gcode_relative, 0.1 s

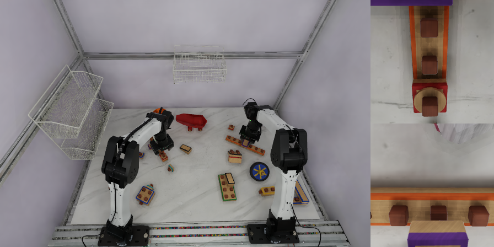R 428 -285 60, 1 0 -100, -49 -87 -1, 31. L 363 164 77, 0 0 -100, 50 -87 0, 55. Camera -127 62 878, 65 -1 -76, -2 -100 0

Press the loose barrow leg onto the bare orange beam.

T1 G91 G1 X0.0 Y0.0 Z0.0 A0.0 B0.0 C0.0 S0.0
